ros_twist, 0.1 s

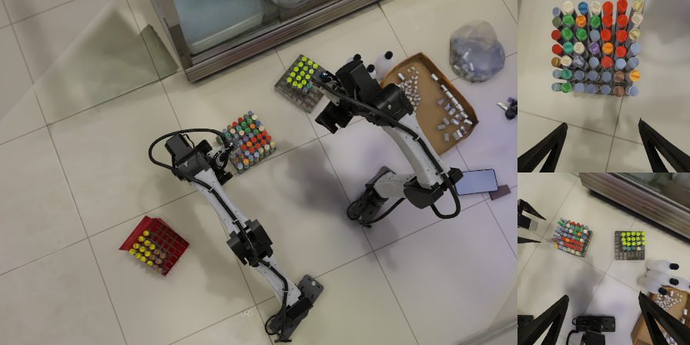R 267 -259 308, 47 1 -89, 0 -100 -1, 92. L 450 9 105, -6 -44 -90, -96 28 -7, 92. Camera 179 174 1436, 11 -16 -98, -80 -60 0

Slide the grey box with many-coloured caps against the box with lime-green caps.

right_twist: {linear: {x: 0.000, y: 0.000, z: 0.000}, angular: {x: 0.00, y: 0.00, z: 0.00}}
right_gripper: {position: 0.092}
left_twist: {linear: {x: 0.008, y: -0.012, z: -0.019}, angular: {x: -0.11, y: 0.00, z: 0.00}}
left_gripper: {position: 0.092}
